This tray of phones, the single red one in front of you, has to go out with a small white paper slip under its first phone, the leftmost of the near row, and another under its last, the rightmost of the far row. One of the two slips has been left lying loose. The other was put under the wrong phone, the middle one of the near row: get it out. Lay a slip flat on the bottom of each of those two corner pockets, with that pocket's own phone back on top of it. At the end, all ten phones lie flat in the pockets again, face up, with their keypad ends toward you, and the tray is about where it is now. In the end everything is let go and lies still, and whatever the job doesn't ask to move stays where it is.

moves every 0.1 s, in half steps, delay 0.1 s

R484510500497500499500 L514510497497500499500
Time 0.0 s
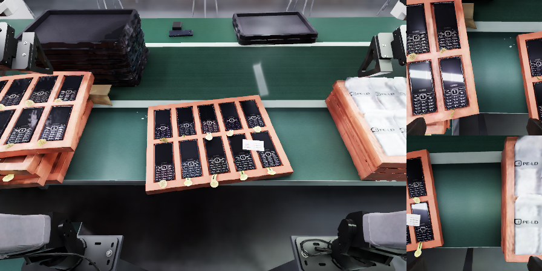C552 R591564340500590544600500500092 L412561338500587550600499500092

R469518501494502501500 L529520496493498499500
R436538500489504501500 L560542489486496496495
R414550500485510501500 L580556485482490496495
R394564500482516500494 L597570478479486495493
R387568501481522499494 L604572479479480495495
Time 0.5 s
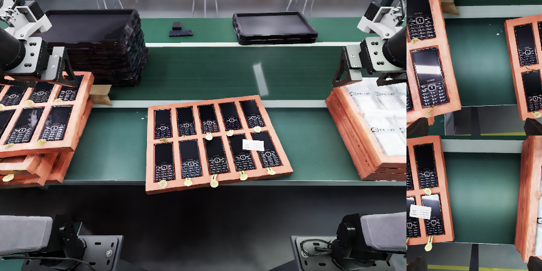C552 R575572339497593535600501506089 L427572336506592538600496496085

R386576506478526498495 L604574479478474493493
R386582511477530499500 L604576483478472493500
R392592510478530498500 L604584488474470493494
R397600507478530498500 L608594490470470495500
R417618506485526497500 L605602489471472497495
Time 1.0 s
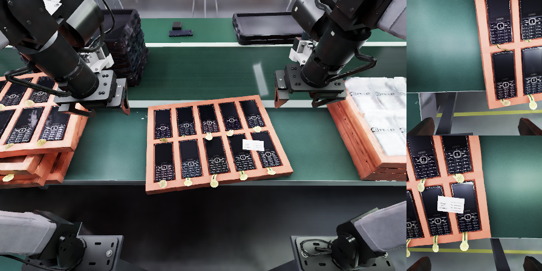C552 R548590339499598518600501500084 L452588330508598520600492502075

R430632508494522497500 L603608489472476499500
R452632507501518497500 L583618490475480504500
R465624514506514499500 L566626492475484509500
R475592522510512502500 L542614494480486509500
R483568523510510502500 L528596494485490506500
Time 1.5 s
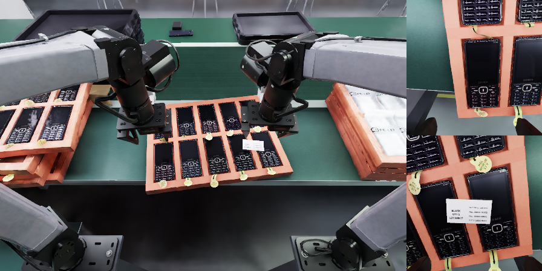C552 R538616337502599512600499493084 L468612329501600503599499511072

R488536520509506500500 L516570496492492502500
R495518512506504499500 L511556494496494500500
R500510504503504496500 L506538494
R506510499499504494500 L502524492
R509510495499504494500 L502514490
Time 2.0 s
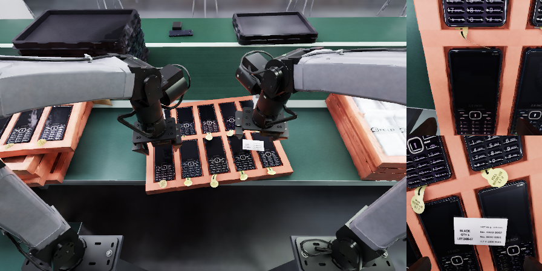C552 R536619340499599516600503492084 L470621330501600503599499514072

R508512494498504492500 L498512488492500502500
R508510494499502494500 L496512484492500502500
R506508494 L495512482490500503500
R505504497 L496510484493500504500
L496506488493500504500
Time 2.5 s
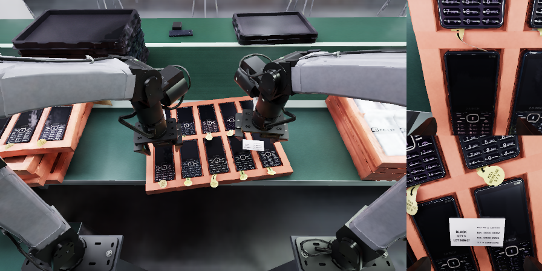C552 R537620340502599516600500491084 L471622330501600502599498514072

L494504489
L494502492
L494500492
L494498494
L495498496
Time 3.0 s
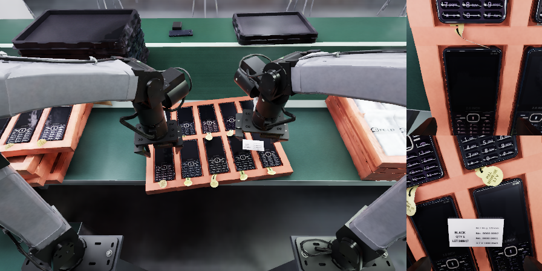C552 R537620340502599516600500491084 L471623329501600500599499514072

hold
hold
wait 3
R499514503 L501510502
R499528507 L501522502
R500540509 L500534500
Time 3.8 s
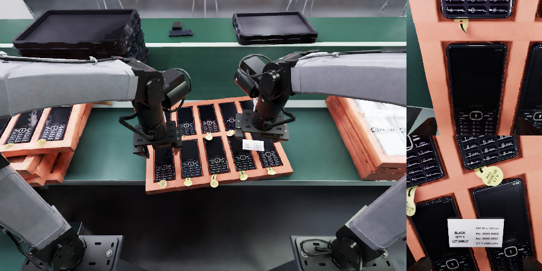C552 R537622340502599515600499491084 L470623328499600499599501514072

R499544512 L504540503
R498528513 L506530508505500497500
R496514514 L511516512506500494500
R495502512 L512508514508500494500
R498502508 L511506512506500494500
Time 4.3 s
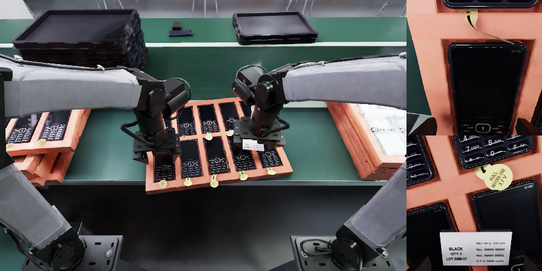C552 R536627340503599515600499491084 L469628327498600498599502515072

R500502504 L510506510506500494500
R500502504 L509506509505500497500
R502506504 L506510508
R502510504 L506516506
R501514502 L504522503
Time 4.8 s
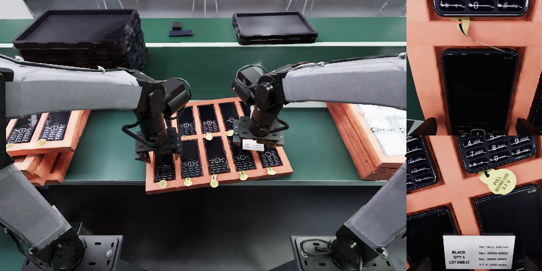C552 R536628341502599516600500491084 L470629328500600500599500515072

R501516502 L501524502
R501512502 L501516502
R501506502 L501512502
R501504502 L501510502
R501504502 L500510500
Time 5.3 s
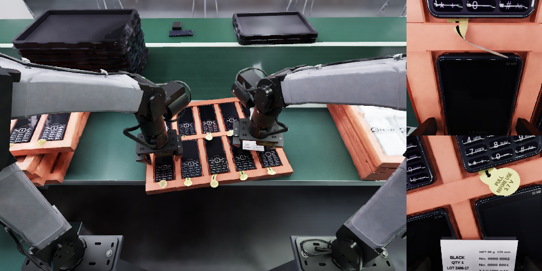C552 R536629341502599516600499491084 L470631328500600500599500515072

R501504502 L500510500
R501504502 L499510498
R501504502 L499510498
R501504502 L499510498
R501504502500500500475 L499510498500500500473
R501504502498500501475 L501508497500500500473
R504504500497502499487 L501504497498502501487
R505504497 L499504498498502501492
R505504497 L499504498498502501492
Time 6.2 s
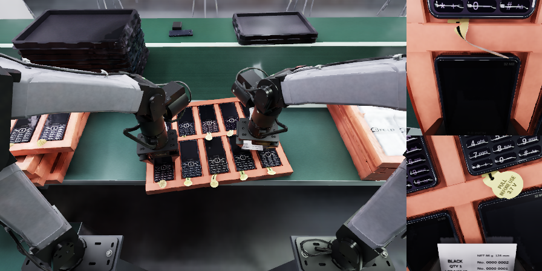C552 R536630341501599517600500492064 L470631328500600500599500515054

R505504497 L499504498500502500492
R504488498497500499506 L499492498496502500490
R505474497 L501480497493502499490
R504446498 L502468495490502498490
R500422500 L503456489485502497490
R479414495500484500500 L508444464482502496490
R463420486500466500500 L508436443479502495490
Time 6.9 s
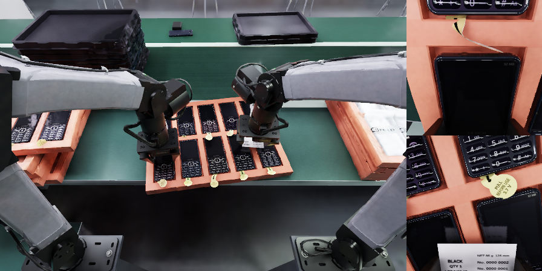C552 R535624343501599516600500492064 L471628327501600496599500515054

R449440473499444498500 L480420463483502498490
R436452468497428499500 L459398490491500496490
R427460469498420501500 L422404532
R421466470497416504500 L387424556
R418474469496414502500 L366450562499506498490
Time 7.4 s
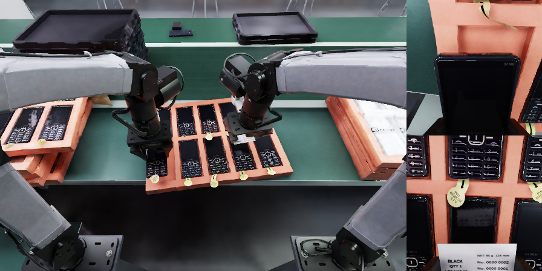C552 R525619340496598518595498530064 L462620329503599489598500519054

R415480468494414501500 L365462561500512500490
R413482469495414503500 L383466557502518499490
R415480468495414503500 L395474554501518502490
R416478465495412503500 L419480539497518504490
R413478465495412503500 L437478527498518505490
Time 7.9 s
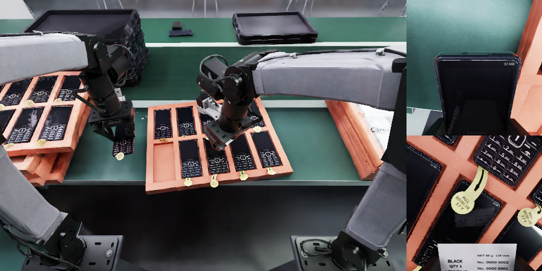C552 R510620337490599513568497574064 L439618341505599489598497521054

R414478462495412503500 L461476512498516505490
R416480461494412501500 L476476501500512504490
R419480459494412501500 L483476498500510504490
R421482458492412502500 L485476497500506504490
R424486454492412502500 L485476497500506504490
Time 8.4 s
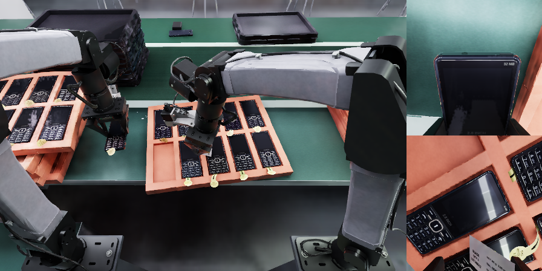C552 R494620334485599507522496598060 L436618343505599489599497516054

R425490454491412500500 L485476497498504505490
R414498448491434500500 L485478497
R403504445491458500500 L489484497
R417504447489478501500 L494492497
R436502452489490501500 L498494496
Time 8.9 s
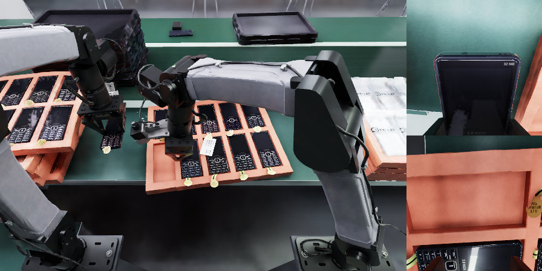C552 R476623329484599502485496599060 L434616343502599488599499514054

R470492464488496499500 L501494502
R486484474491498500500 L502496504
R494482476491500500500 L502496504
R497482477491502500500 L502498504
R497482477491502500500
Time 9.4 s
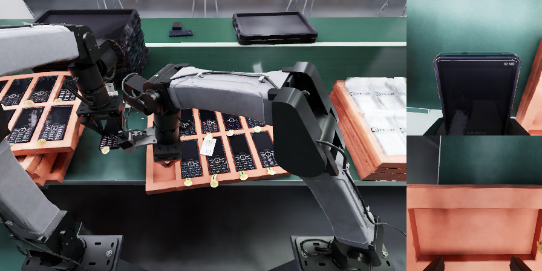C552 R472625327485599501482497598060 L434616343502599487599500514054

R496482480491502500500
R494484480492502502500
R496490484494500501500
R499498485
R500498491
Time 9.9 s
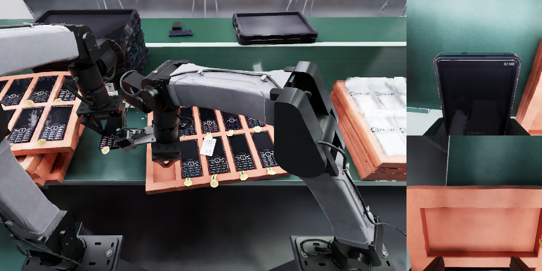C552 R472623325485599497483500599060 L434616343502599487599500514054

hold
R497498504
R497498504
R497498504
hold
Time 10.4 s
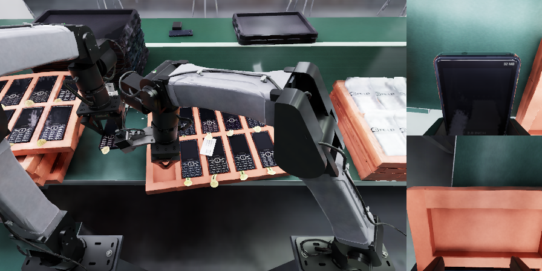C552 R472622325485599497483501599060 L434616343502599487599500514054

hold
R507500505500512500500
R514500509500526500500
R528500515500548500500
R538498521503566501500
R542484528506578503508
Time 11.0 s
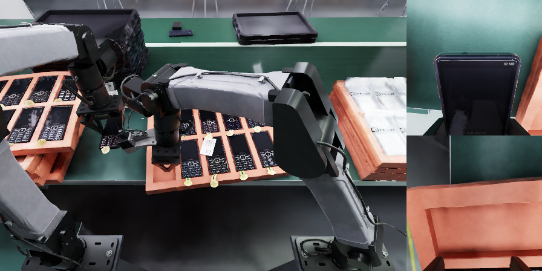C552 R476627322490599494499506600060 L434615343502599488599500514054

R537460544514588509500
R534452552517592511500
R537458553518594509500
R541468551517594507500
R544472549516594505500
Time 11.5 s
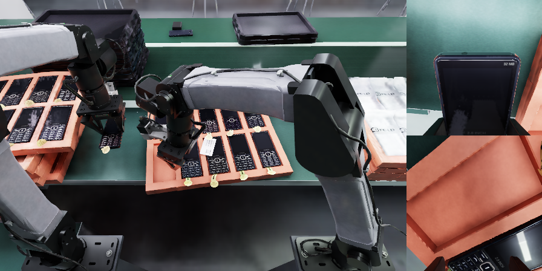C552 R483625326490600501549504587059 L434615343502599488599500514054

R546472548516594505508
R549468549516594505500
R549466549516594505500
R550468548516594505500
R553470544517594502500
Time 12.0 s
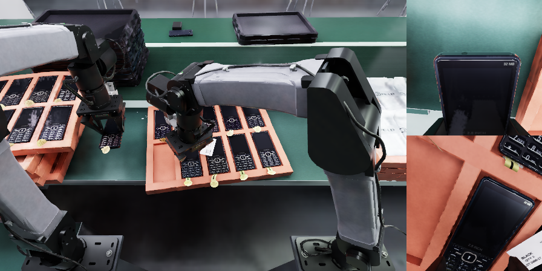C552 R490624331495600507587501549057 L434615343502599488599500514054

R557472542516594500500
R559470539516594500508
R564470536513592500500
R563470530512580498500
R559472525511566494500
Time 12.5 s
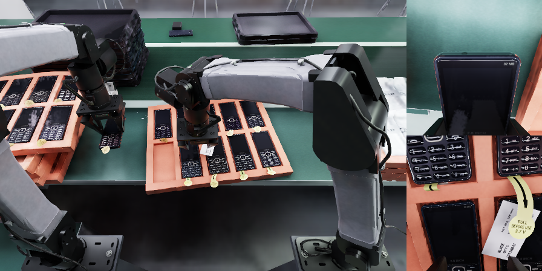C552 R496623337499599511600501498055 L434615343502599488599500514054

R547474516511542494500
R538474512511526494500
R532474513511514494500
R531474511511510494500
R529474512511506494500
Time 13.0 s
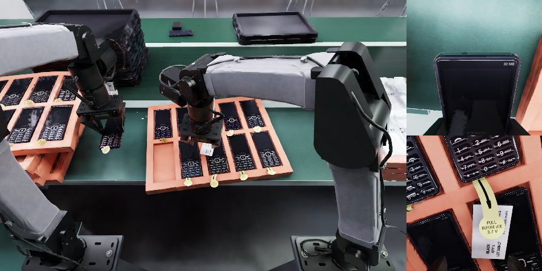C552 R499623337502599511598500482055 L434615343502599488599500514054

R529474512512506496500
R526478511510504497500
R520486508505502497500
R511496503
R504506500
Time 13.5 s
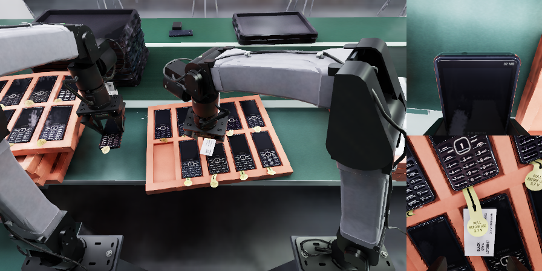C552 R502619339503599516598501479055 L434615343502599488599500514054

R501508497
R501508497
R499506498
R497504499
R497504499
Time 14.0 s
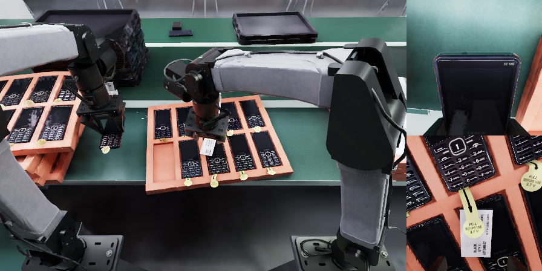C552 R502619339504599516598500479055 L434615343502599488599500514054

R497504499
R497504499
R497504499
R497504499
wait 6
R498516501
R499530503
R500544504
R496548509
R491538514
R490526515505502504500
R489514513505502504500
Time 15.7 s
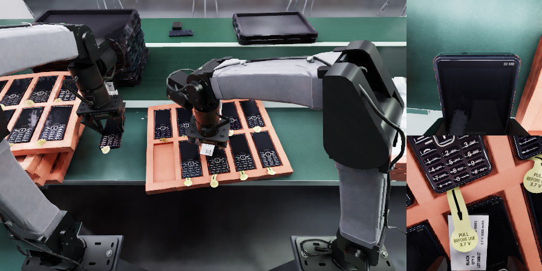C552 R504626338506599514598497480055 L434615343502599488599500514054

R490510512503502505500
R492510511
R492510511
R493514508
R495518507
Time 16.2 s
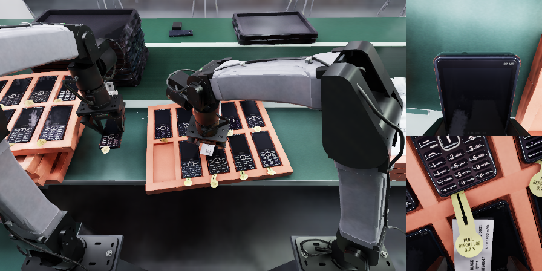C552 R503626339504599515598499479055 L434615343502599488599500514054

R497520504
R497520504
R497514504
R496510502
R495506503
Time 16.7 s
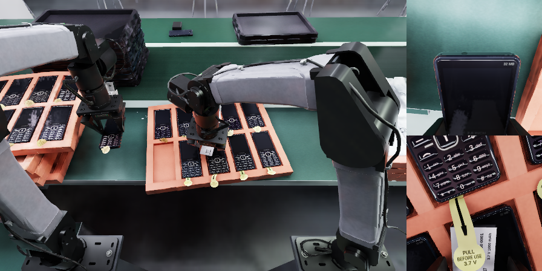C552 R503629339504599515598499479055 L434615343502599488599500514054

R496504502
R496504502
R496504502
R498504501
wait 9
R500502500499500498490
hold
R497502499500500500482
R494502501501500502486
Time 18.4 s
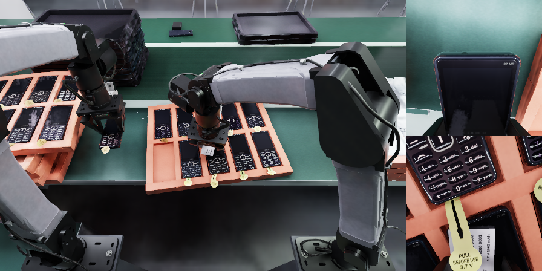C552 R504629339505599515598498479040 L434615343502599488599500514054

R491502500501500502493
R491502500
R491502500501500502495
R491502500501500502495
R489492497501500502506
R488482490
R484480474
R484476461
R471462454
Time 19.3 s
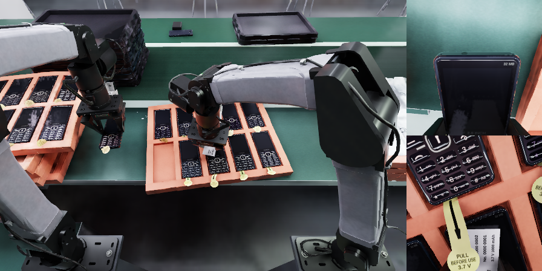C552 R504629339506599515598498478037 L434615343502599488599500514054

R463448447
R447432456501488502500
R436418468501478502500
R423430480503456501500
R427454478500438496500
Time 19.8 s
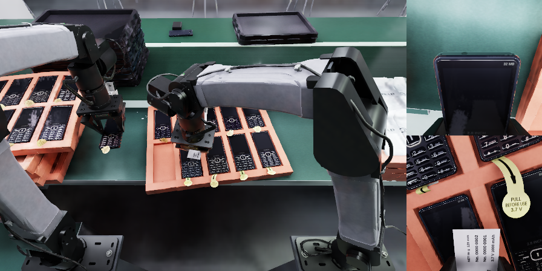C552 R489621333498598518599504487037 L434615343502599488599500514054

R424482463497440490500
R415496455497452490500
R429498452498468492500
R449494455499480494500
R484482470499490494500
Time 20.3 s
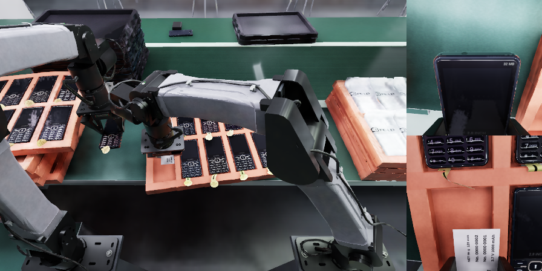C552 R471626327496599515599502514037 L434615343502599488599500514054

R500472487502496495500
R509466491
R508468494
R509470495
R509470495
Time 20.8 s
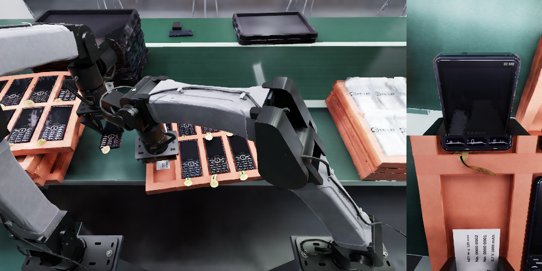C552 R470625326497599515599501516037 L434615343502599488599500514054

R507474496
R507480496
R505486497
R502488499
R499490503
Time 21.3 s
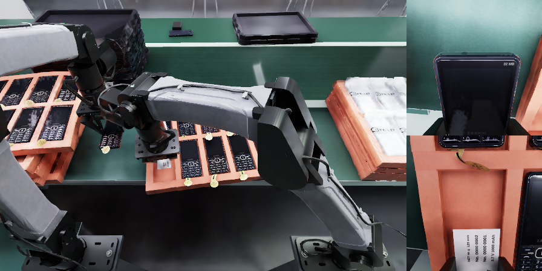C552 R471624325499599515599499516037 L434615343502599488599500514054

R497490504
R497490504
R497490504
R496490502
R496490502
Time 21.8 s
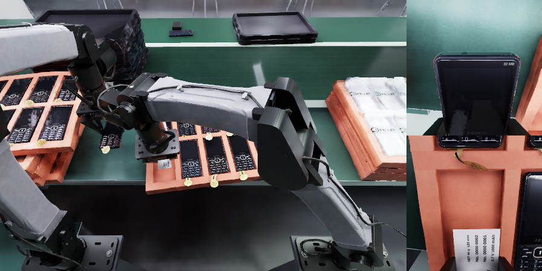C552 R471623325499599516599498516037 L434615343502599488599500514054

R496492502
R498492501
R498492501
R498494501
R498492501
R498494501
R498494501
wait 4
R496518500
R494534501
R494546501
R496556500
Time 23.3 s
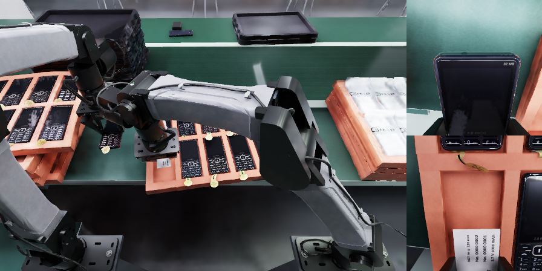C552 R471623326498599516599499516037 L434615343502599488599500514054

R496554500
R494552501
R496544500
R497538499
R499534498498500496514
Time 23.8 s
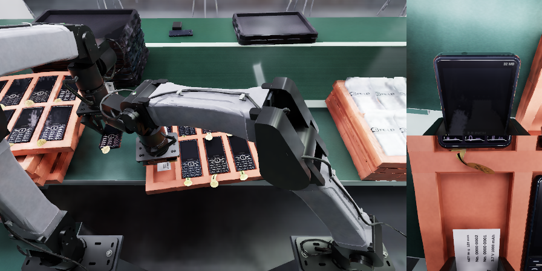C552 R470627326497599517599500516037 L434615343502599488599500514054

R503534496498500496508
R503534496
R503534496
R501526497
R501522497
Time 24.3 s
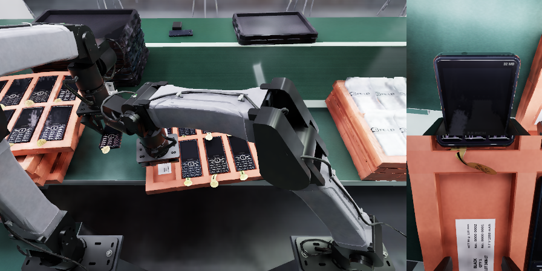C552 R470628326497599517599500516045 L434615343502599488599500514054

R503522496
R504520495
R504518498
R504514498
R502510499
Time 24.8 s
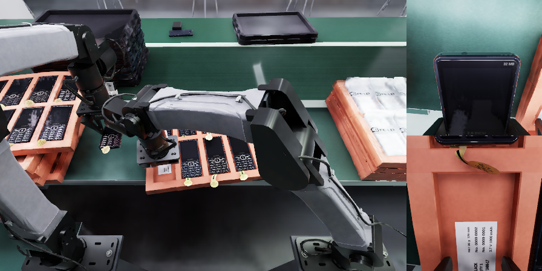C552 R470631326498599516599499516045 L434615343502599488599500514054

R502504499
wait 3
R500482500
R500464500
R505428502
R515394503
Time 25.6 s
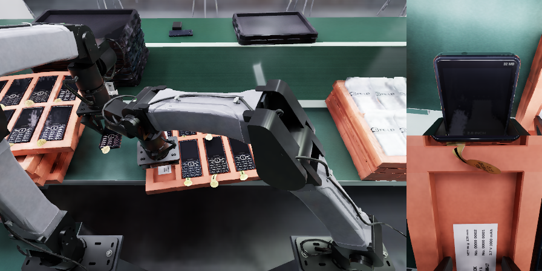C552 R470629326498599516599500516045 L434615343502599488599500514054

R568404509492500498507
R624426516486500494507
R663446517481498494511 L513500491
R670446530482498500507 L528500481
R653450532484496508510 L559500462
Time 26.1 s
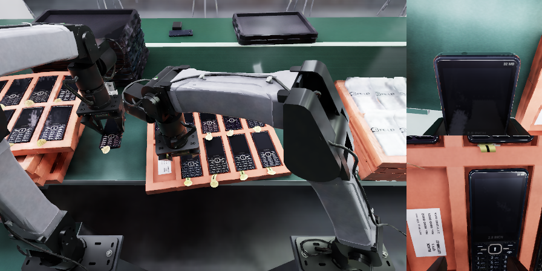C552 R492622328506600508599493514058 L435615343502599488599500515054

R635458528487492514507 L586500445
R616474522489490513510 L608502431
R602486521489490513506 L619502426502494499490
R559498514494490514500 L622506424501490497490
R529506507499490514500 L623508425500488496490
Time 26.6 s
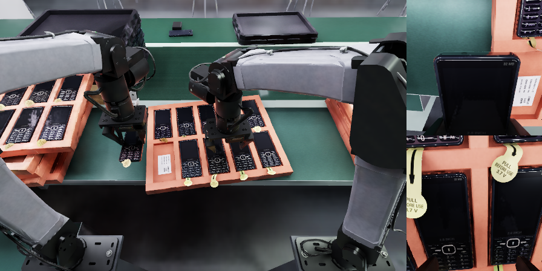C552 R520623334507600498599493513071 L456614329499599489600501508054

R502494504503490514500 L598528441498486496490
R488478504504492516500 L573546454498484496490
R486468508506494515500 L539558475496484497490
R488468504505496513500 L519560492497486499490
R492468502505498513500 L512546501499490498490
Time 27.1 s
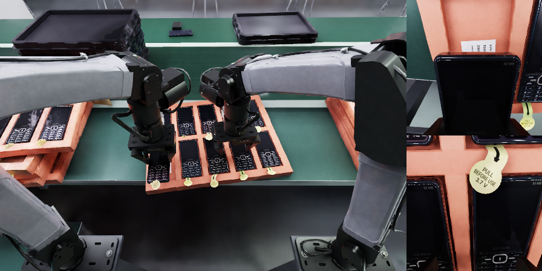C552 R521627334506600497599494516071 L470619320501600490599500512054

R491468500504498512500 L509534500
R493472499503498510500 L506528499
R497482499501498506500 L503524496494498501490
R499494498 L500524496492500502490
L499524494492500502490
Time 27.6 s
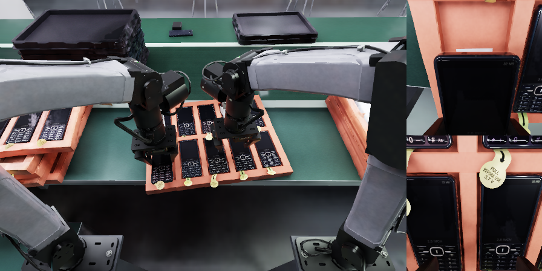C552 R519623334501600499598499517071 L471621321503600492599498514054

L501520493495500503490
L501512493
L501504497
hold
hold
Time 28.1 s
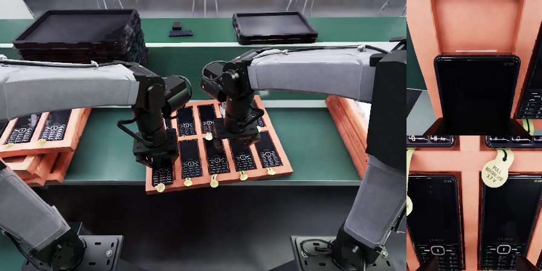C552 R519623334500600499598500517071 L471624321502599490599500515054

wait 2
L498508508
L497514515
L495520525
L495520530
L493512533
L495504532
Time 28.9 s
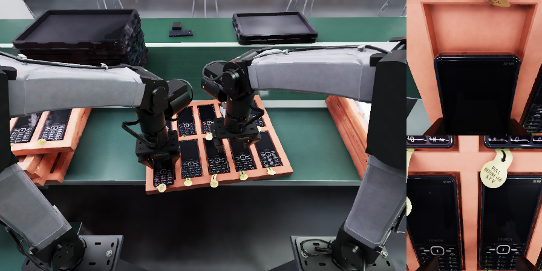C552 R519623334500600499599500517071 L470628323500599488599502516054

L498498530503504496490
L501496531503504496490
L500494534505504497490
L501494536505504497490
L500494534505504497490
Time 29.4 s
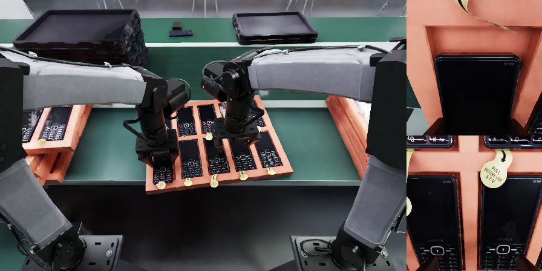C552 R519623334500600499599500517071 L470629324501599486599501515054

L501494531506502499490
L502494529508502498490
L502494529508502498490
L502494529508502498490
L502494529508502498490
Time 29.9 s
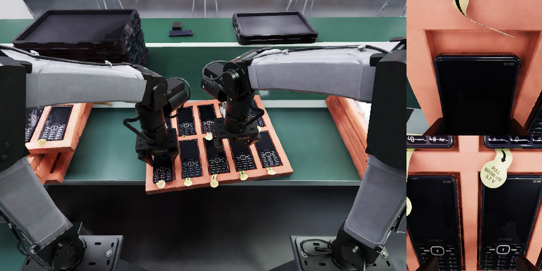C552 R519623334500600499599500517071 L470629325502599485599501515054

L501494524508502498490
L500494513506504499490
L498494505
L496494502
L496496502
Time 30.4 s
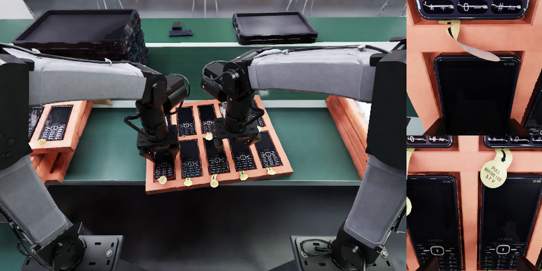C552 R519623334501600499599500517071 L471629328503599488599499514054

L497496499
L497496499
L499496498
L499496498
L499496498
L499496498
L499496498
L499496498
L499496498
L499496498
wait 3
L499502498503498501490
L500506500507498501490
L498508501510498502490
L498512501513498502490
L497518504515498503490
